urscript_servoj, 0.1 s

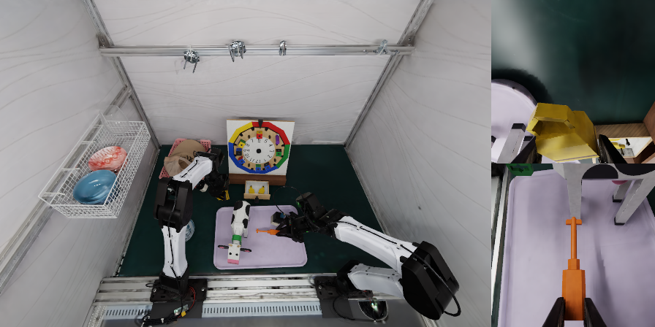R joints 38 69 36 -25 -32 -42, 177 -76 97, 5 69 -72, 99 -10 -3, 19. L joints -14 120 96 -64 18 -92, 373 152 68, -7 -30 -95, 98 -20 -1, 46. Camera -121 64 881, 64 -1 -77, -2 -100 0
servoj([0.6621, 1.2129, 0.6238, -0.4326, -0.5559, -0.7290]) # right
rq_move(201) # right
servoj([-0.2381, 2.0948, 1.6690, -1.1135, 0.3074, -1.5983]) # left
rq_move(127) # left

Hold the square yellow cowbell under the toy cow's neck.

servoj([0.9571, 1.0226, 0.5185, -0.3248, -0.2863, -0.3672]) # right
rq_move(234) # right
servoj([-0.2056, 1.9858, 1.6618, -1.2496, 0.4544, -1.0742]) # left
rq_move(180) # left
